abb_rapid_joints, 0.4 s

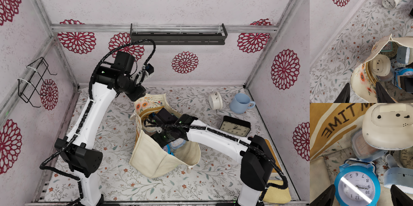R joints 50 105 86 -48 -1 14, 279 33 133, 27 31 -91, 61 -79 -9, 86. L joints -21 109 129 -74 9 29, 410 118 321, 49 -35 -80, -75 -63 -18, 41. Camera -128 62 891, 64 -1 -77, -1 -100 0
T_ROB_R: MoveAbsJ [49.8,105.1,86.5,-48.1,-0.5,14.1], vmax, fine, tool0;
T_ROB_R: g_MoveTo 86.3;
T_ROB_L: MoveAbsJ [-20.6,109.0,129.2,-74.3,9.2,29.1], vmax, fine, tool0;
T_ROB_L: g_MoveTo 41.2;

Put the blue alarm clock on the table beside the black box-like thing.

T_ROB_R: MoveAbsJ [52.6,108.1,88.9,-48.7,2.8,17.2], vmax, fine, tool0;
T_ROB_R: g_MoveTo 91.9;
T_ROB_L: g_MoveTo 41.3;
